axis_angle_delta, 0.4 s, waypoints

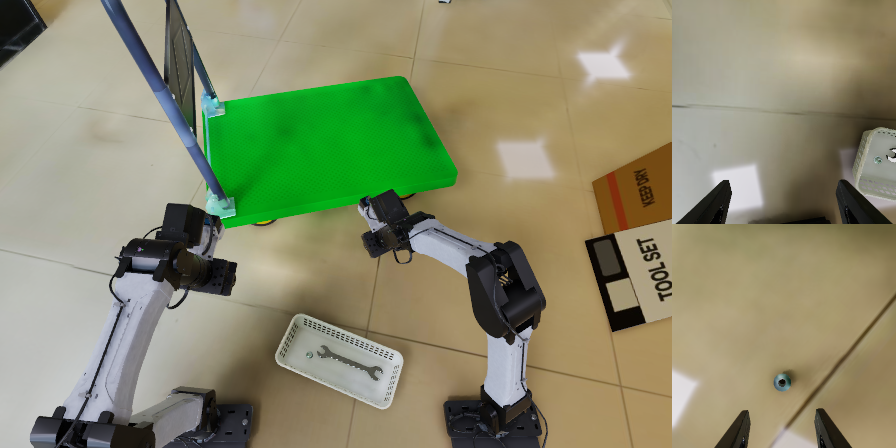R 427 -82 58, 41 21 -89, 47 -88 0, 46. L 249 279 212, 32 -6 -94, -17 -99 1, 74. Camera -98 38 931, 56 -2 -83, -2 -100 1

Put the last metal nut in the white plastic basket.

right position: 1.3 0.8 -4.1; rotation: 0.24 -0.97 -0.02 0.2; gripper: 3.7
left position: 0.0 0.0 0.0; gripper: 7.4
